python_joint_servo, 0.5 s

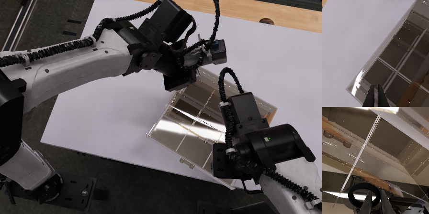R joints 25 58 38 -68 0 16, 126 -173 85, 3 1 -100, 16 -99 0, 13. L joints -35 99 67 -25 22 32, 313 -63 119, 19 -60 -78, -96 -30 -1, 5. Camera 14 -40 709, 33 7 -94, 20 -98 0
right.servo_j([0.440, 1.011, 0.658, -1.187, 0.008, 0.281])
right.gripper.move(0.013)
left.servo_j([-0.608, 1.729, 1.169, -0.441, 0.387, 0.556])
left.gripper.move(0.005)

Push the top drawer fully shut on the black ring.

right.servo_j([0.478, 0.937, 0.825, -1.356, 0.029, 0.378])
right.gripper.move(0.012)
left.servo_j([-0.602, 1.737, 1.168, -0.491, 0.364, 0.556])
left.gripper.move(0.006)
